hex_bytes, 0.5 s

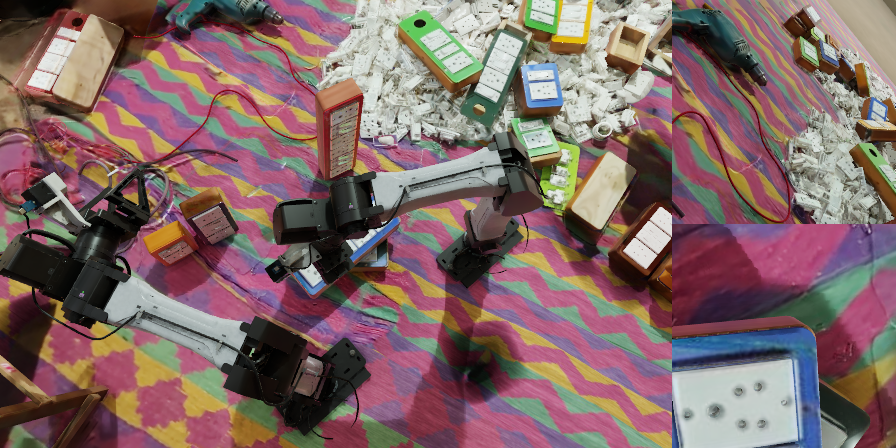R -45 911 240, -29 96 -5, -59 -13 80, 94. L -338 730 302, 14 22 97, 75 -66 4, 93. Camera 1073, 0 95 31, 100 0 0

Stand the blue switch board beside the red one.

83280283A80A7D27C300183E7C17C184480E7B8001
